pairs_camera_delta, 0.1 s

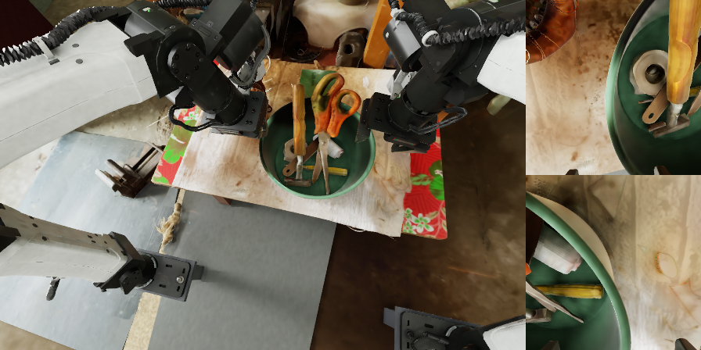R 214 -63 466, -3 31 95, 96 27 -6, 66. L -19 -87 474, 35 20 91, 90 18 -39, 44. Camera 877, -10 -37 -92

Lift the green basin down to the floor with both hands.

R: position x=-4 y=+9 z=-17 rotation rx=-1.6 ry=-3.1 rz=+0.2 grip=+1 | L: position x=+5 y=+2 z=+12 rotation rx=+0.3 ry=-0.7 rz=+0.0 grip=+1
